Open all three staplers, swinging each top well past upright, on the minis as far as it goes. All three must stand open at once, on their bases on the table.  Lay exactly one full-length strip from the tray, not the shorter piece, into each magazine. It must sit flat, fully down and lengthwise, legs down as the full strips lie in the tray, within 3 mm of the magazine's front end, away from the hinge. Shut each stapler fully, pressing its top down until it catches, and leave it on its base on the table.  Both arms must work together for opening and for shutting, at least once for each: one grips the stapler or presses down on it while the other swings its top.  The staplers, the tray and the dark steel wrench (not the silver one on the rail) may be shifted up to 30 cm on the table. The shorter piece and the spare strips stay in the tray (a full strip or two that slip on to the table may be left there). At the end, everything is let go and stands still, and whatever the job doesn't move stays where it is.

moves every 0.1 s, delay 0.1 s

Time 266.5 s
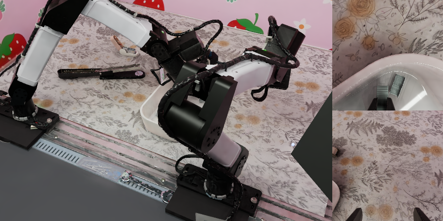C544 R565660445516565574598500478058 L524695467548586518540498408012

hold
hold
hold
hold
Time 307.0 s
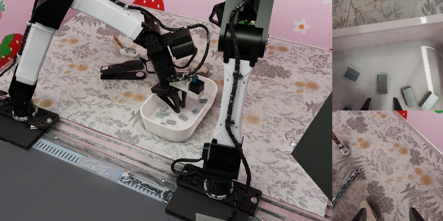C544 R538651506456560567584502554048 L510693446531591473436499423025

hold
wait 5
L502506501
L503512500501501500500
L504517500
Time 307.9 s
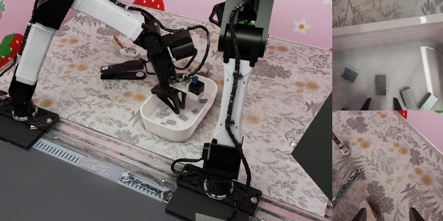C544 R538651506456560567584502554048 L511694446531591473437499423025

L503518499
L503515499
L503511499
L503506500
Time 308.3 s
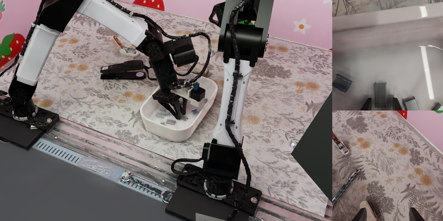C544 R538651506456560567584502554048 L511699445530591473437498423025

L501503501
L501502501
L500502501
L500502501
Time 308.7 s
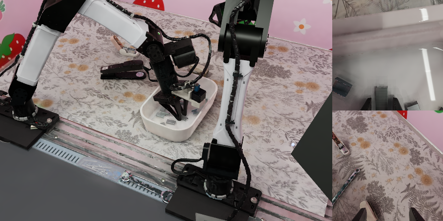C544 R538651506456560567584502554048 L512700445531591473436499423025

L499502501
L499502501501501500495
L499502501500501500495
L499502500500501500495
L499502500500501500495
L499502499500501501495
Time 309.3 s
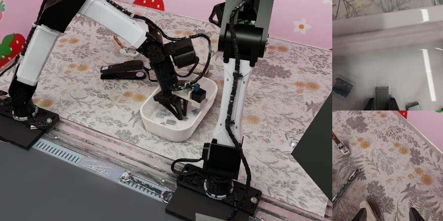C544 R538651506456560567584502554048 L512700445531591473436499423018

L498501500500501501495
L498502500500501501495
L498502500500500501495
L498501499500500501495
